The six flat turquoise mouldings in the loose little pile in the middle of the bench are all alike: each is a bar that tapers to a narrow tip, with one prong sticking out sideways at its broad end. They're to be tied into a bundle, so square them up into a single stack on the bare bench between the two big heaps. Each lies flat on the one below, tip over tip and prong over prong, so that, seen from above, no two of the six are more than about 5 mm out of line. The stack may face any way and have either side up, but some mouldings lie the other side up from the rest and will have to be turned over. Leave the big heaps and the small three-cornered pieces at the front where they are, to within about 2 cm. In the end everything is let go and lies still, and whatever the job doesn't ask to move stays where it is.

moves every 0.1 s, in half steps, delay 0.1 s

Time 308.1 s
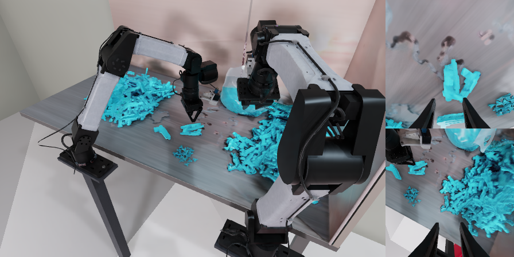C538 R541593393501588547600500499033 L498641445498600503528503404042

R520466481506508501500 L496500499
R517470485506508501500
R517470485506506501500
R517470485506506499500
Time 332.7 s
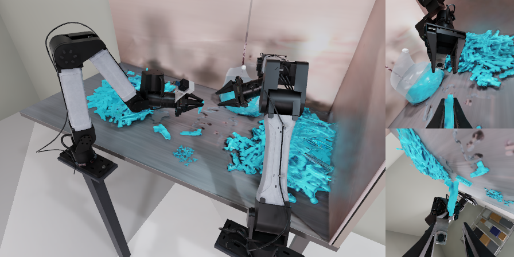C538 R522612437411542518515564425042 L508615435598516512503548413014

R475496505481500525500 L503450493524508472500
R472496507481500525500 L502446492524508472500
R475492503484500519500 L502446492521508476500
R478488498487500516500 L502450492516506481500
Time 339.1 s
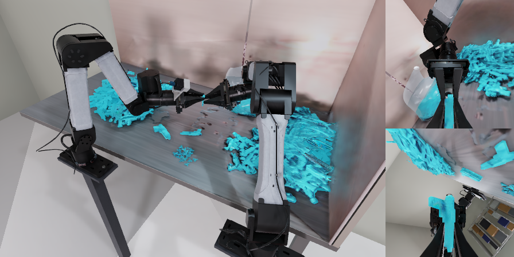C538 R510614438406532513508559419016 L509608434600501508506558419014

R501504504
R501504504 L500496500
R501504504 L500496500
R501504504
R499502504 L500496500
L500496500
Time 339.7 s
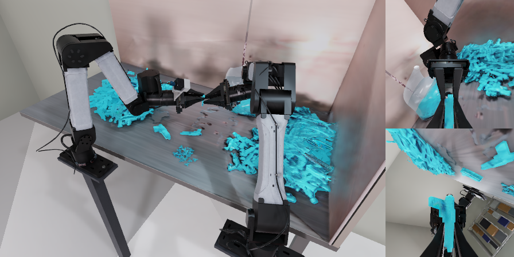C538 R510615439406531513508559419016 L509608434600501509507558419014

L500494498
L500494498
L500494498
L500496500
L500496500
L500496498
L500496498
L500496500
L500496500
hold
L500496498
L500496498
L500496498
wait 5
L500498500500502498529
L500498500500502498529
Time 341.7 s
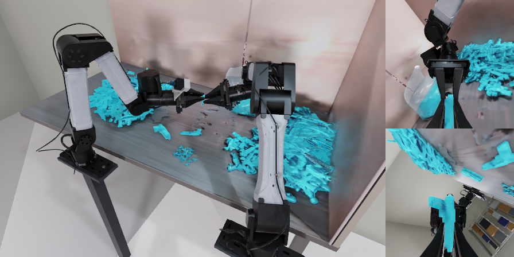C538 R510615439406531513508559420016 L509608434600500509507559419019

L500504500500500502519
R499490494 L500526502492498511500
R497486493 L501534504491498515500
R497486493 L499534506491496513500
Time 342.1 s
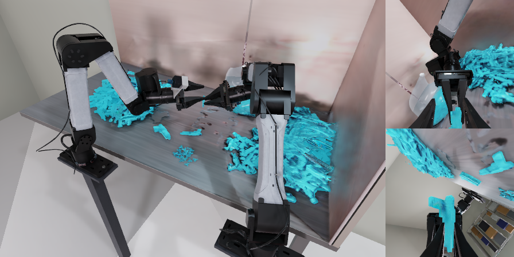C538 R510617440407534514510559420016 L509604433600494507509561421042

R497486493 L479530504491496513500
R497486493 L459522502494498509500
R489494496509494494490 L439514509487490516500
R482504499520488479490 L430506517479480523500
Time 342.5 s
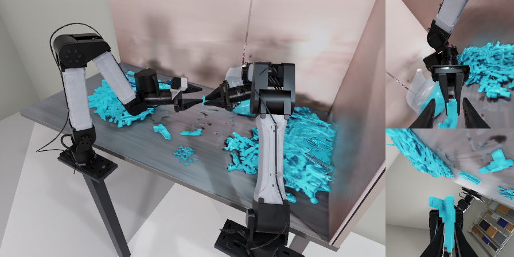C538 R510616439407533513509558419016 L504606434600499509508559420042

R480512500530484469504 L429504521474474530500
R475518501538480460500 L428516527467470536500
R475526501541478457490 L427542533459466545500
R481526503541476455490 L424562534453466552500
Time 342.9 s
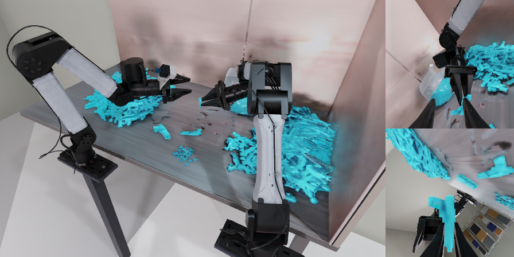C538 R506619439410543510523566428016 L494597436598507521514555417042

R484522507544476453504 L424560534453464552500
R486518510546474454500 L424550534456464549500
R486524508544472453500 L423544530456464547500
R486522508543472455490 L421542528456464547500
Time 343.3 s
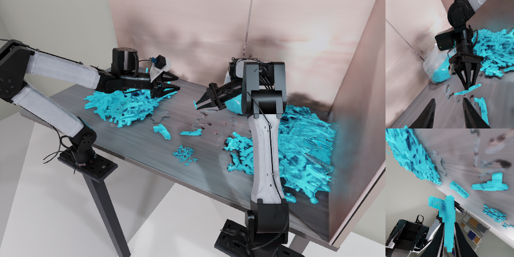C538 R503622439417556509541570442016 L485598441591526532518545413042

R488522508543470455490 L418540525456464547500
R490522508543470455504 L416536523459464545500
R490518512543468455500 L415534520461462543500
R489516514545468456500 L413530518461464543500
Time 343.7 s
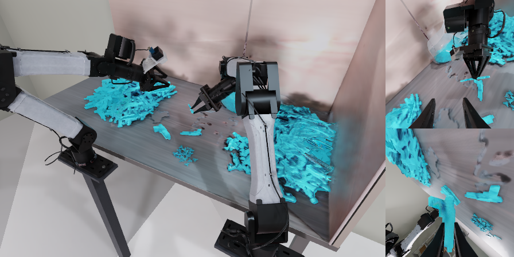C538 R499626438427568507561569461016 L475598446578547541526535410042

R491514517545468458490 L411524516462464541500
R491516517543466457490 L411522518462462541500
R492514519543466457504 L414526514462464541500
R492512521545466458500 L412528512462464541500
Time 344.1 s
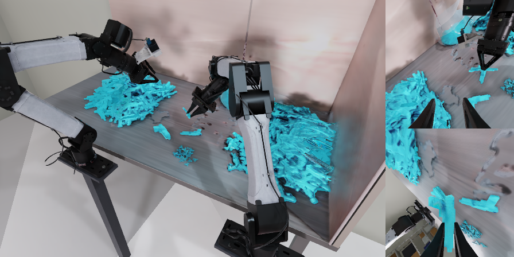C538 R495630437440580507579560485016 L462596450559567546538527412042

R492514523545466458500 L410524511462464541500
R492514523545464458490 L410520511462464541500
R494514521543464457490 L411516509462464540500
R494514519541464457504 L411516505462466540500
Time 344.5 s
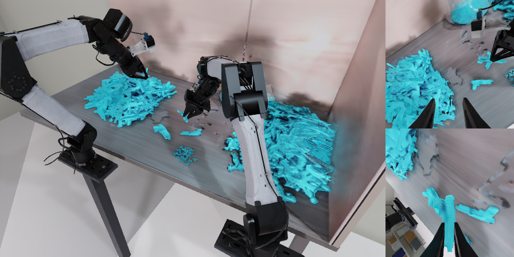C538 R491633437451587510587548505016 L453596454541580544547522415042

R501508518533474468500 L433520497470474531500
R502506521532476471500 L438518494470478527500
R504502521530480473490 L442516493473480525500
R500500520530480473490 L443510499475478524500
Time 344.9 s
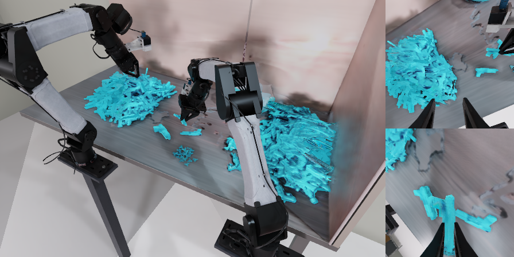C538 R489637437462591514591535523016 L444596456524589538555519419042

R496492520526484479504 L456510498480482521500
R494494519529480477500 L469512492483488515500
R496494522529478475500 L477512492486492510500
R496494522530478473490 L483510493491494506500
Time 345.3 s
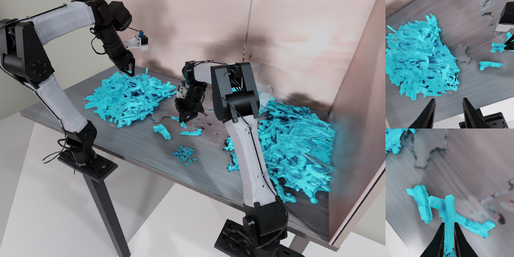C538 R488639437468593517591525534016 L439596457516593533559518421042

R494490523532478473490 L487510495493496505500
R494494521530478473504 L491510496493496505500
R496494520530478473500 L491510496493496505500
R498488522527482477500 L493508497493496505500
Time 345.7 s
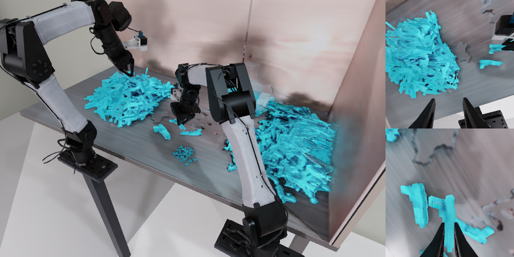C538 R486642437476595521588513546016 L438596457514594532559518421042

R500484522523490484490 L494506499
R504478523520494490490
R506478522518498493504
R506478520516500493500
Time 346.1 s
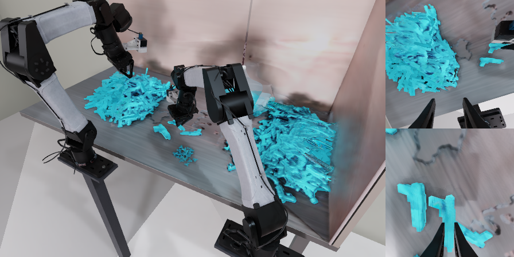C538 R485643437480595523586506551016 L437597456512595529560517422042

R504476519515500495500
R501476516513500496490
R500478512511500498490
R497486506506500499504
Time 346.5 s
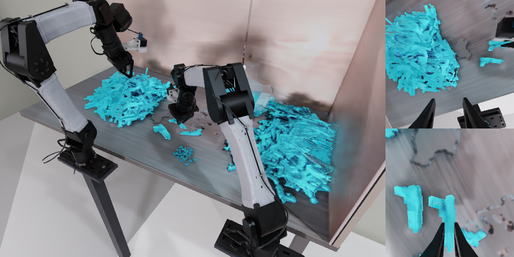C538 R486641440482594529586500552016 L437597456512595529560517422042

hold
R500506498
R501508496496500499490
R500506498
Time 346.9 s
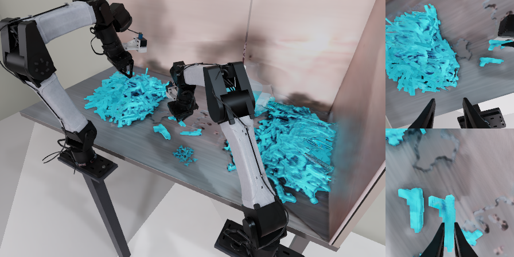C538 R485639440482593531586499552016 L437597456512595529560517422042

R500506498498500500504
R500506498
R500506498
R500506498498500500490
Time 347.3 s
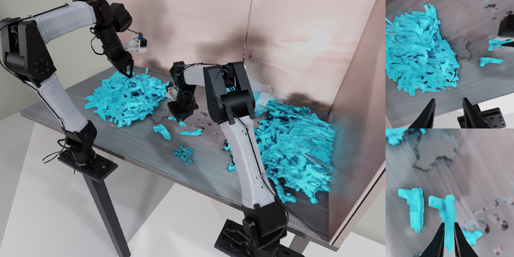C538 R485640440482593531586499552016 L437597456512595529560517422042

R500504498
R500506498498500500504
R500504498
R500504500
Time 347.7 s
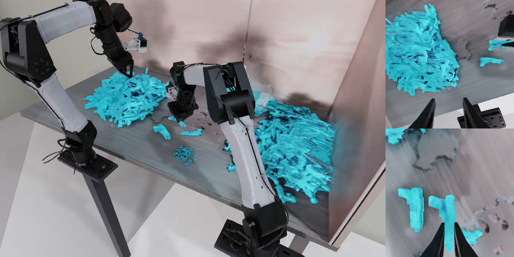C538 R486640440482594530586499552016 L437597456512595529560517422042

R500504500498500502490
hold
R500504502500500500504
hold
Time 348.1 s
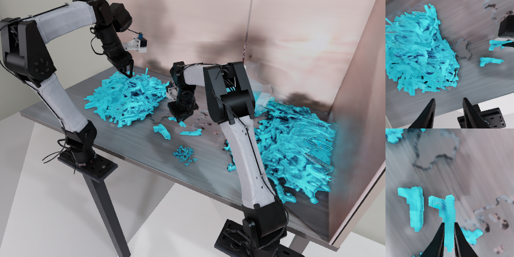C538 R486640439483594530586499552016 L437597456512595529560517422042

hold
R473506491500500498490
R450508482
R447508480502500498504
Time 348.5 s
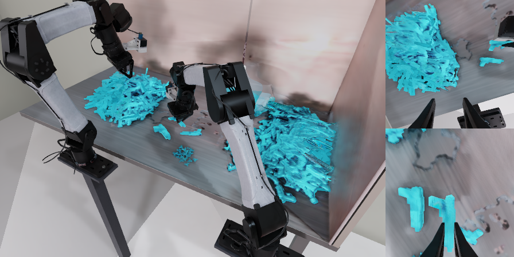C538 R484640439483594530585499552016 L437597456512595529560517422042

R445510477
R458508484504504499500
R469510490505506497490
R473512491503506496490
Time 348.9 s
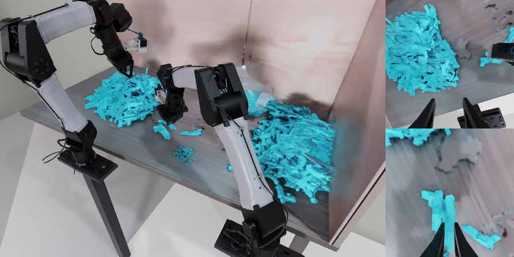C538 R475640435482594530584498555016 L437597456512595529560517422042

R479514492503506496504
R485516493500506498500
R490516498502506498500
R494520499502506498490
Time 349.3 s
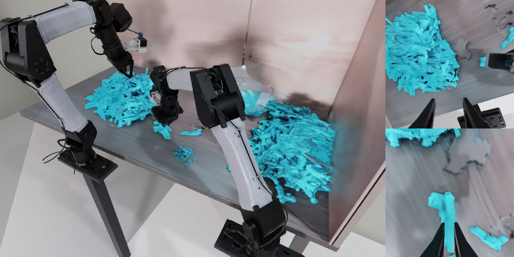C538 R471640433483593531584497555016 L437597456512595529560517422042

R494524499
R496532497500504498504
R499534496
R503530496
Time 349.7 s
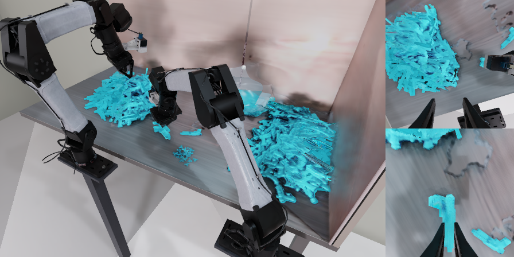C538 R470641434483593532584497555016 L437597457512595529560517422042

R503524496498504498490
R502518498
R502516498500504498504
R502516498
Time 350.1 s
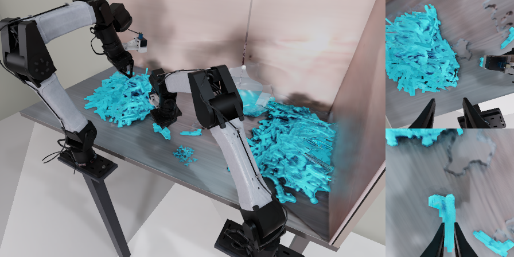C538 R470643434483593532584497555016 L437597457512595530560517422042

R502514498
R501512496498504498490
R501508496
R498506498500502500504
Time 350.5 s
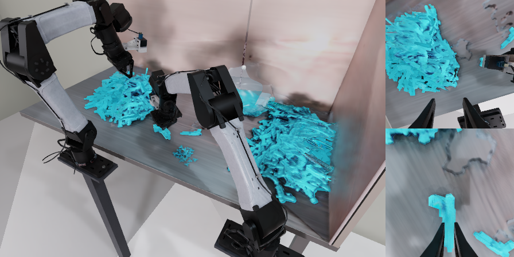C538 R471644434484593532584496553016 L437597457512595530560517422042

hold
hold
R502498500500500500490
hold
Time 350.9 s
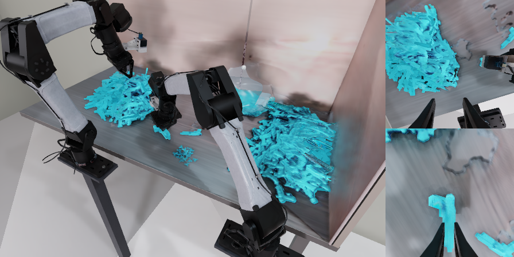C538 R470645433484593532585496553016 L437597457512595530560517422042

R500498500500500500504
hold
hold
R502498500500500500518
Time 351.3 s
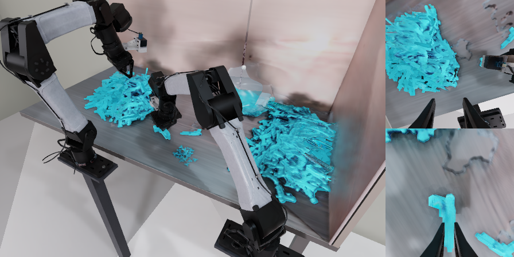C538 R470645433484593532585496553016 L437597457512595530560517422042

R502498500500500500518
R500498500500500500513
hold
hold
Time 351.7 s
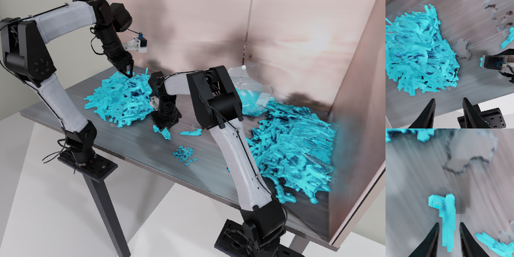C538 R470645433484593532585496553033 L437597457512595530560517422042

hold
R500484500
R500472500
R504446499
R504420501
R515402495
R527392485504504503500
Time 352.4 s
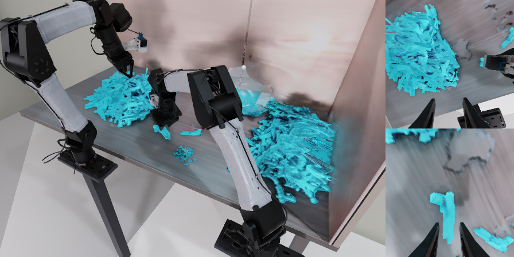C538 R471642433485594531585496553033 L437597457512595530560517422042

R546390474505506505500
R557390470507508505500
R549420477505508505500
R556442476503508505500
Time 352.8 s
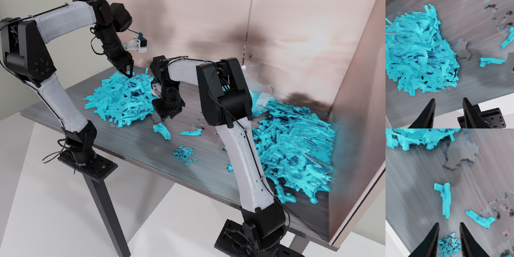C538 R475628429484593533586496551033 L437597457512595530560517422042

R559462470503510505500
R571466461503510505500 L524516490498510502500
R572450467509512508500 L546532482493520503500
R563440478513512509500 L562546475491526504500
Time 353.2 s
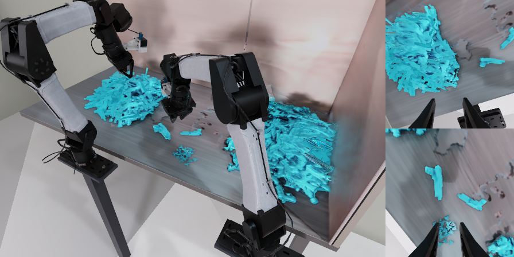C538 R487625421487594531588496547033 L440597456513595529558517420042

R561438477514514511500 L564558472488528508500
R564442472513514509500 L565562470488528508500
R572444467511514508500 L567560470488528508500
R548454481509510508500 L545544478491520506500
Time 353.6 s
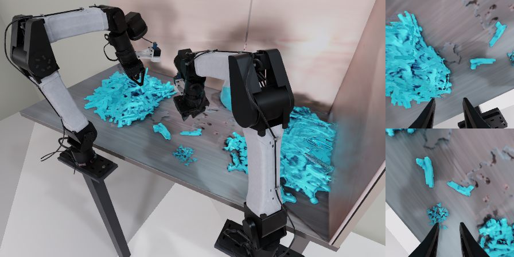C538 R496619416488593535591496542033 L450604452514596523545514412042

R548452481509512508500 L545544480493518507500
R552456471507512507500 L548546475493520507500
R567454460505516507500 L559556469490524510500
R553456469507512505500 L544548474490520508500
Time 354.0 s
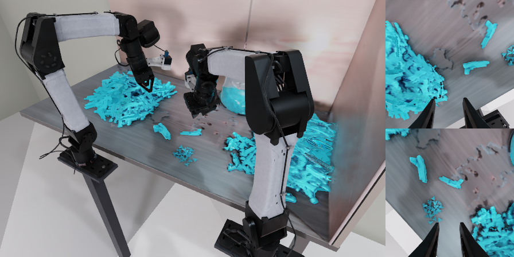C538 R506613412489591539594496534033 L460611449513598517533512406042

R551452469507512505500 L541548475492516509500
R556458464503514505500 L546544474492518509500
R570458454501518504500 L557552468492522511500
R556462462503514505500 L544544474492518509500
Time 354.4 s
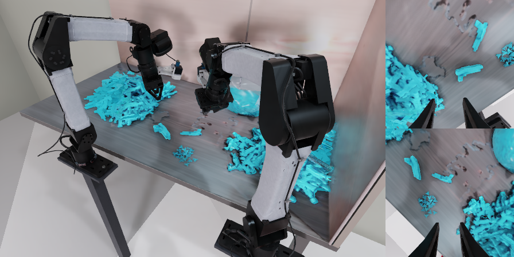C538 R513608408490590543596497529033 L467617446511599513524510403042

R553460459503514505500 L545536480495516507500
R555462458503516505500 L550532481495516505500
R568458452501520504500 L564540476494520509500
R552466461501516504500 L549536477495516507500
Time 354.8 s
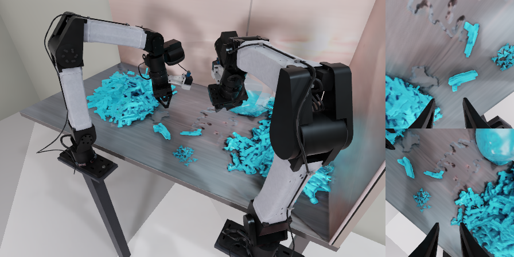C538 R523602403494589546598497520033 L475623443508599508515507401042

R551464459503516505500 L546536474494514509500
R553464457503518507500 L547536476494514509500
R566456452503524507500 L558542472494518511500
R548462460503518507500 L542538473494514511500
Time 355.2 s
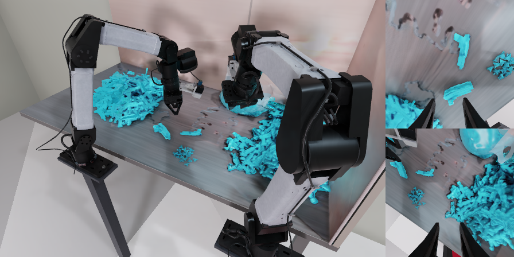C538 R532596398498588548599497510033 L484629440505600506507505400042

R540464463503516505500 L534536474494512511500
R535464468503514505500 L528528479496510509500
R538458471505516505500 L528528479496510509500
R535454474507516505500 L523530476494510511500
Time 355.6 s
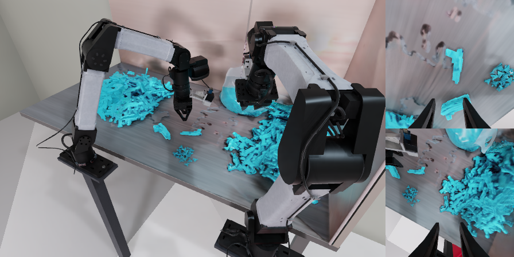C538 R540593393502588547600497500033 L492634438503600504500504400042

R527460477507512505500 L514528478496508511500
R520466479507510505500 L510522481496506509500
R514472482507508505500 L503518482496506509500
R506474489507504505500 L499518484496504509500
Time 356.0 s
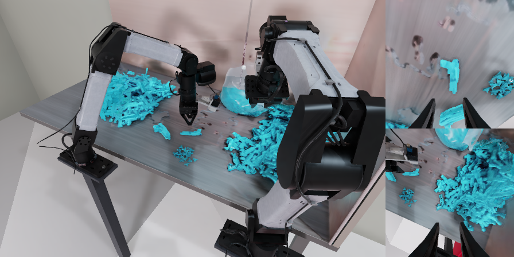C538 R545590390506588547600498493033 L497638436501600503496503400042

R501476494507502503500 L497520485496504509500
R498478498507500503500 L495524485496504509500
R498478500507500503500 L497524485496504509500
R498478500507500503500 L499522485497504507500
